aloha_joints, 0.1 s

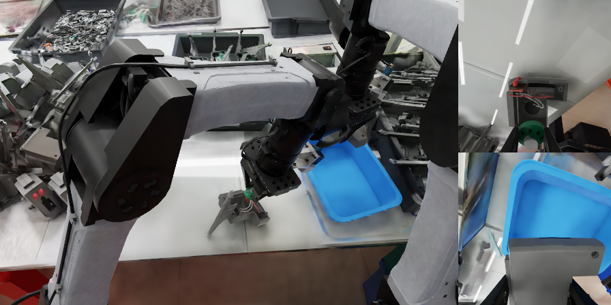R joints 4 111 96 -79 -3 62, 349 -191 129, -7 6 -100, -85 -53 3, 57. L joints -53 121 98 -81 -9 9, 230 -34 83, -1 27 -96, -89 -43 -11, 26. Camera -68 0 567, 63 2 -78, 2 -100 -1
[-0.924, 2.107, 1.716, -1.410, -0.153, 0.157, 0.28, 0.078, 1.934, 1.681, -1.382, -0.061, 1.086, 0.60]

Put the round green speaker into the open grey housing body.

[-0.926, 2.103, 1.720, -1.442, -0.181, 0.155, 0.00, 0.078, 1.934, 1.681, -1.382, -0.061, 1.086, 0.18]
